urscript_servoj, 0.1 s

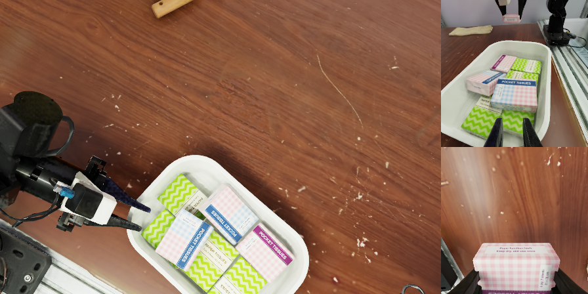R joints -5 70 48 -66 -5 -85, 190 -306 93, 2 9 -100, 98 -17 0, 61. L joints -12 65 6 10 66 50, 147 118 79, 8 -95 -31, -100 -6 -6, 20. Camera 161 -7 774, 18 10 -98, 49 -87 0
servoj([-0.0944, 1.2298, 0.8345, -1.1436, -0.0891, -1.4911]) # right
rq_move(95) # right
servoj([-0.2038, 1.1268, 0.1091, 0.1813, 1.1550, 0.8684]) # left
rq_move(202) # left

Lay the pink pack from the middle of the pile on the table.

servoj([-0.2567, 1.2825, 0.8225, -1.0857, -0.1103, -1.6712]) # right
rq_move(115) # right
servoj([-0.2019, 1.1315, 0.0952, 0.1430, 1.1011, 0.8726]) # left
